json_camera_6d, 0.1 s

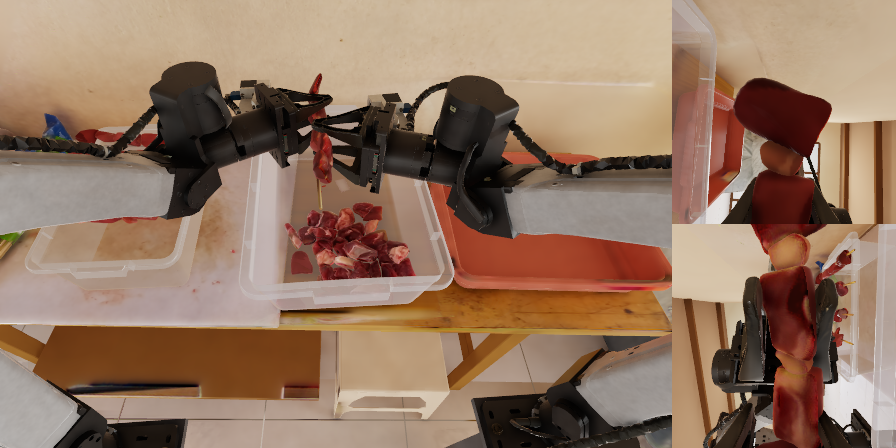R -19 -112 470, -96 -22 18, 0 63 78, 40. L -17 -165 518, 85 -39 35, 2 -65 -76, 30. Camera 570, 2 -61 -79
{"right": {"position": [-0.019, -0.112, 0.470], "rotation": [0.280, -0.746, 0.604, 0.001, 0.629, 0.777], "gripper": 0.040}, "left": {"position": [-0.017, -0.165, 0.518], "rotation": [-0.529, -0.654, 0.541, 0.019, -0.646, -0.763], "gripper": 0.030}}

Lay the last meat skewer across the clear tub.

{"right": {"position": [-0.019, -0.113, 0.468], "rotation": [0.280, -0.753, 0.596, -0.007, 0.619, 0.786], "gripper": 0.060}, "left": {"position": [-0.017, -0.164, 0.519], "rotation": [-0.529, -0.654, 0.541, 0.018, -0.646, -0.763], "gripper": 0.000}}
